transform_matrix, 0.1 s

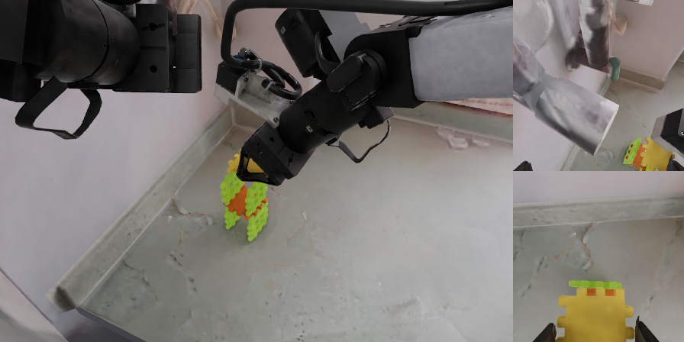R 300 63 154, 29 57 -77, 89 -46 -2, 54. L 274 170 314, 84 -1 -55, -2 -100 -1, 92. Camera -67 40 494, 71 4 -70, 4 -100 -2
right matrix: 0.367 0.885 0.286 0.300 0.675 -0.465 0.573 0.063 0.640 -0.017 -0.768 0.154; gripper: 0.054
left matrix: 0.547 -0.023 0.837 0.274 -0.023 -1.000 -0.012 0.170 0.837 -0.013 -0.547 0.314; gripper: 0.092

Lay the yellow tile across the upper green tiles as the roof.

right matrix: 0.378 0.873 0.309 0.305 0.670 -0.488 0.559 0.070 0.639 -0.004 -0.769 0.151; gripper: 0.049
left matrix: 0.546 -0.023 0.837 0.274 -0.024 -1.000 -0.012 0.170 0.837 -0.013 -0.546 0.314
